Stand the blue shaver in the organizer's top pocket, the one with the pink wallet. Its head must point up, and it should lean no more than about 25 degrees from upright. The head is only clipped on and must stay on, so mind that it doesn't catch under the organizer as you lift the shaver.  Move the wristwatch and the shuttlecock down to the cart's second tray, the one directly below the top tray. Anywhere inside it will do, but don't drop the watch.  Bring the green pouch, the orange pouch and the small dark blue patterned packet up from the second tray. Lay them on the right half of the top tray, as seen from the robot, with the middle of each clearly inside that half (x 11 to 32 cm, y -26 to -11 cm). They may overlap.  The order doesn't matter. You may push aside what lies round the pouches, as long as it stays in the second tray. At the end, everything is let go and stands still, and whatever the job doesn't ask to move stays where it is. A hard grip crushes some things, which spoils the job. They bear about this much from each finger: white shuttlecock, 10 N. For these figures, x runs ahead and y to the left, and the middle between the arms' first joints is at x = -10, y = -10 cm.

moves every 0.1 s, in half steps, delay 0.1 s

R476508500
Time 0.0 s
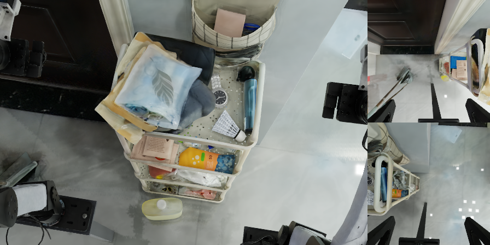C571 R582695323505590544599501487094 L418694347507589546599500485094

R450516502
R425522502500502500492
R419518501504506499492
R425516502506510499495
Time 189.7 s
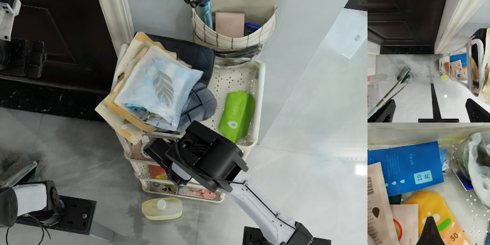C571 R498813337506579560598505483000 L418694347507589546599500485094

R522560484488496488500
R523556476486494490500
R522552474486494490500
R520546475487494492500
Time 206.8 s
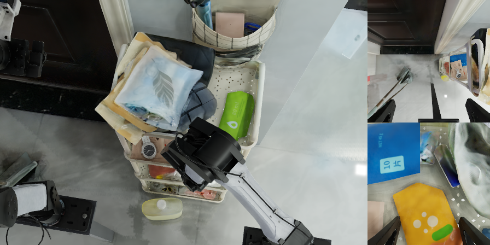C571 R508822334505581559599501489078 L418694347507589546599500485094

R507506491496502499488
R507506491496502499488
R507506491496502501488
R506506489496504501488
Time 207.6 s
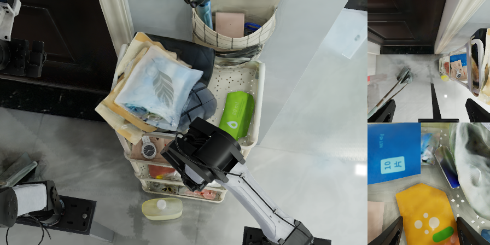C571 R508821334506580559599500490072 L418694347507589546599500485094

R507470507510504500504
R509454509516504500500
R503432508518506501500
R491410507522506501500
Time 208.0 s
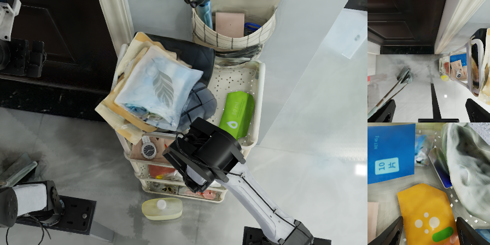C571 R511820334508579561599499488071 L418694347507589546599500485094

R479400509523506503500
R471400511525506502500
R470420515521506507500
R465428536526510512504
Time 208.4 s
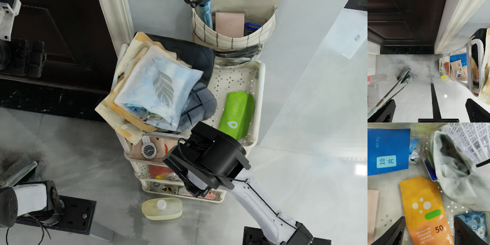C571 R514815328513579559599490490066 L418694347507589546599500485094

R455426562534512521500
R454426566534512523504
R500500500500500500504
hold
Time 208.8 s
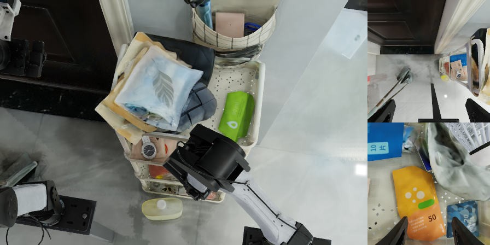C571 R516815325516581557599487491059 L418694347507589546599500485094

R496498503
R495496505
R495496505
R491494509501502508514
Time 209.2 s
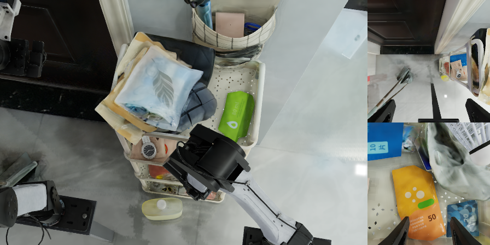C571 R516815325516581557599487490056 L418694347507589546599500485094

R488494512500502512509
R482492515497502519521
R473488518496502525515
R467486519496500527510
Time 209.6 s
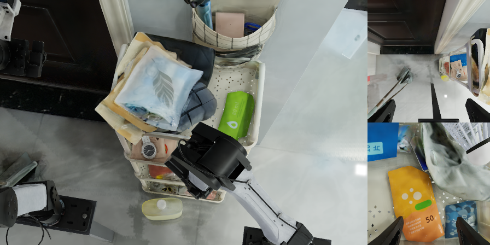C571 R517816326516582555599489488076 L418694347507589546599500485094

R461482522498500529509
R457476525502500528509
R457474525506498523505
R456472527507498521500
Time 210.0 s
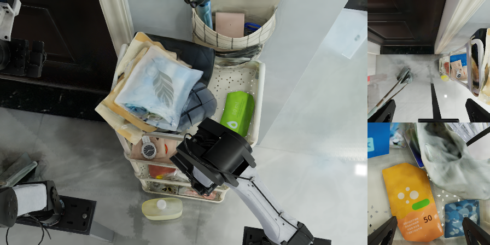C571 R518817325512586550599494486089 L418694347507589546599500485094

R458470527509498519500
R460470527511498517500
R460470529511498517500
R462470528513498516500
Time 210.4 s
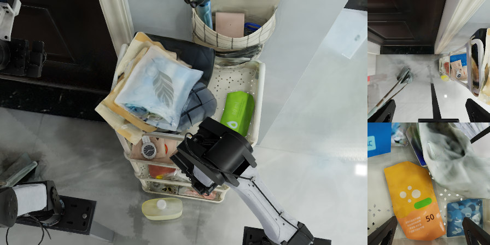C571 R517817325510587548599496486089 L418694347507589546599500485094

R466472528512498512500
R474474526514500510500
R482480525511500506500
R489486520511500504500
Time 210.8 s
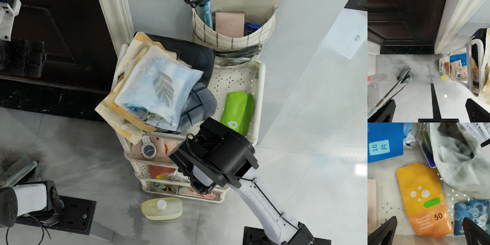C571 R514815326505587549599501488089 L418694347507589546599500485094

R496492513506502501500
R500496510
R503498508
R503498506
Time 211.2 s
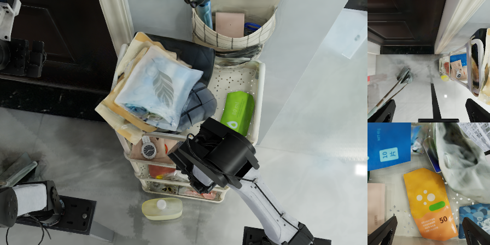C571 R512814327503586551599503488089 L418694347507589546599500485094

R503498506
R503500504
hold
hold
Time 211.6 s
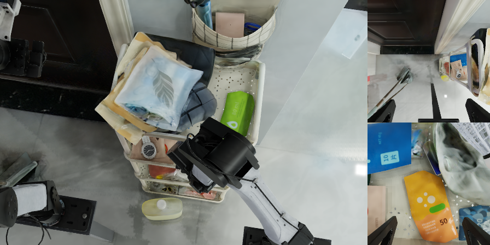C571 R512814328504585552599503488089 L418694347507589546599500485094

R504502497
R506502497
R503502495
R504502497
R503502495
R502500498
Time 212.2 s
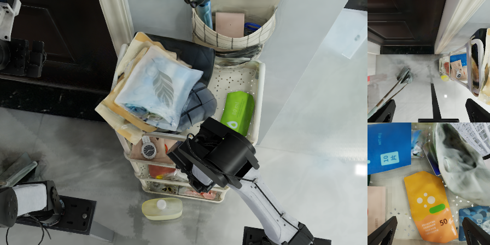C571 R512814328504585552599503488089 L418694347507589546599500485094

hold
R503516495496500501500
R505528495494502501500
R503530493494502501500
R505538491492502499500
R508542487490502500500
R508540487490500500500
R508540487490500500500
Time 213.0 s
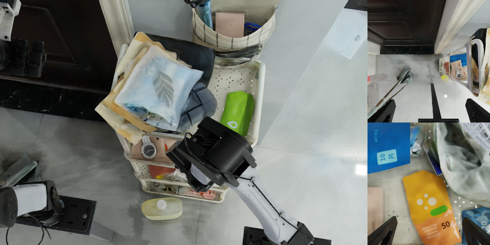C571 R512816329505586552599502487089 L418694347507589546599500485094

R508538487490500500500
R504536487490500502500
R505536483490498502500
R509536480488498500500
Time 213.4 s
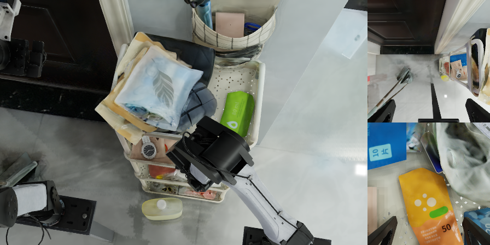C571 R512819328505586550599502486089 L418694347507589546599500485094

R507532483490498500500
R506528485492498501500
R508526485492498499500
R507526483492498499500
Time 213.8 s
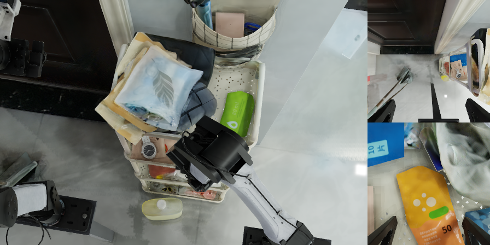C571 R512820328505587549599502486089 L418694347507589546599500485094

R507526483492498499500
R507526483492498499500
R509524482492498499500
R509520480490496498500
R511518478489496496500
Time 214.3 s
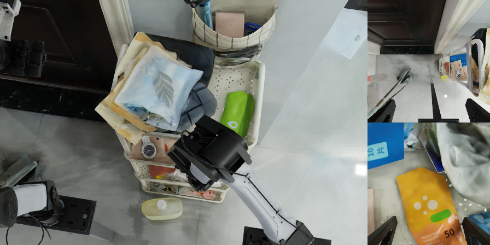C571 R512821329504586550599504485089 L418694347507589546599500485094

R511516478489496496500
R511514480491496495500
R511514480491498495500
R511514480491498495500
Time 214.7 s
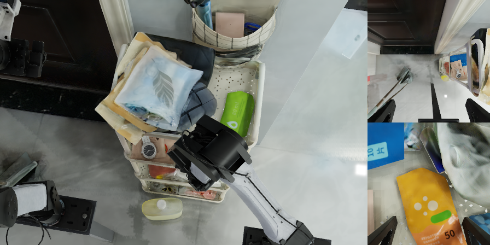C571 R512821329504587550599504485089 L418694347507589546599500485094

R513512482493498495500
R511512482493498495500
R511512482493498495500
R509512482493498495500
R511512482493498495500
R511512482493498495500
R511512482493498495500
R510508486495498497500
R506504489
R503500495498500498500
R500496500500500500500
R504498497
R504498497
R502498498499500496500
R502498498499500494500
R504498497498500490500
R501498496498498490500
R501498496498498490500
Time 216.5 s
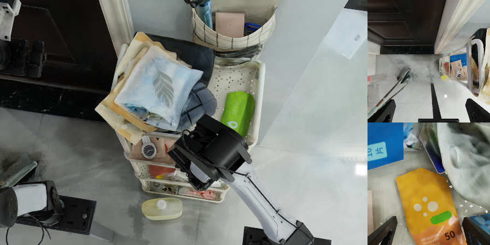C571 R512821329504587549599504485089 L418694347507589546599500485094

R501498496499498492500
R501500492499498492500
R502504490499498492500
R502508488497496492500
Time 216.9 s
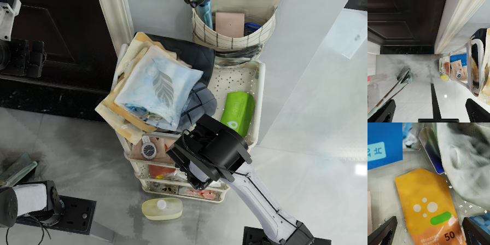C571 R512821330506587549599502485089 L418694347507589546599500485094

R504512487497496492500
R504512485497496494500
R504512485497496494500
R504512485497496494500
R504510485495496493500
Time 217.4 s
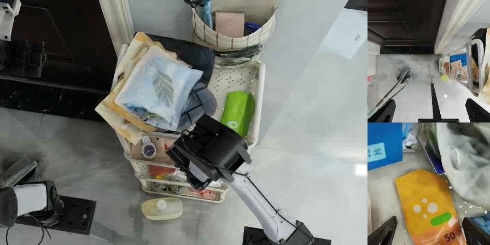C571 R512821330506587549599502484089 L418694347507589546599500485094

R504510485495496493500
R503510483495496493500
R504510485495496493500
R504510485495496493500
R504510485495496493500
R504510485495496493500
R504510485495496493500
R504510485495496493500
R503510483495496493500
R503510483495496493500
R504510485495496493500
R504510485495496493494
R503510483495496493494
R505510483495496493488
R509510482495496493489
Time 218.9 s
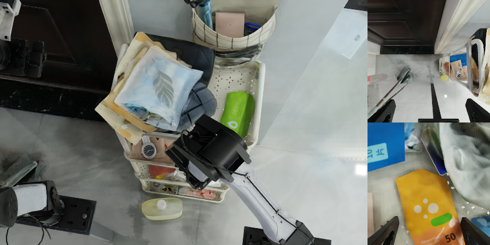C571 R511822330506587550599503484082 L418694347507589546599500485094

R511510482495496493488
R514508484495498493489
R516508483495498493488
R516508483495498493488
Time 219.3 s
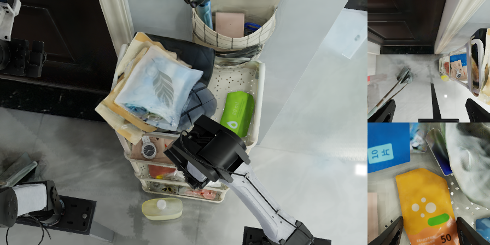C571 R510822330505587550599503485071 L418694347507589546599500485094

R516508483495498493488
R516508483495498493488
R516508483495498493494
R516508483495498493494
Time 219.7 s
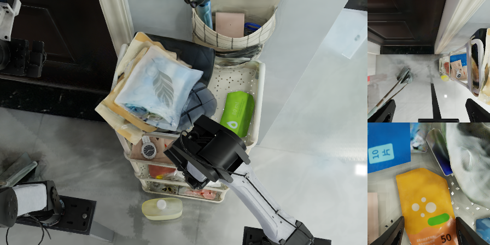C571 R510822330505586550599503485068 L418694347507589546599500485094

R516508485495498493494
R516508485495498493504
R516508483495498493500
R516508485495498493500
R516508485495498493500
R516508483495498493500
R516508483495498493500
R516508483495498493500
R516508485495498493500
R516508485495498493500
R516508485495498493500
R511506490497498494500
R505502495501498494500
R502498502503500495500
R497496507505500495500
R490492512508500497500
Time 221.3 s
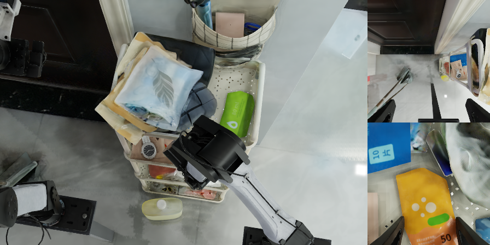C571 R510821330505586551599502485068 L418694347507589546599500485094

R484490517510500496500
R481488519510500498500
R475484524512500500500
R475484522510498502500
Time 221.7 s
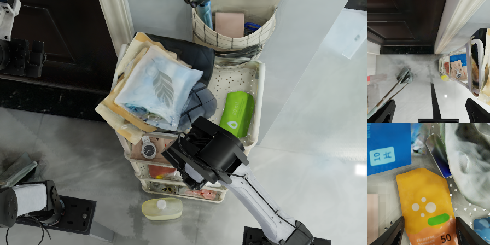C571 R510821331508585552599499485068 L418694347507589546599500485094

R475486520509498503500
R477488520509498505500
R477488520509498507500
R475476520509498507500
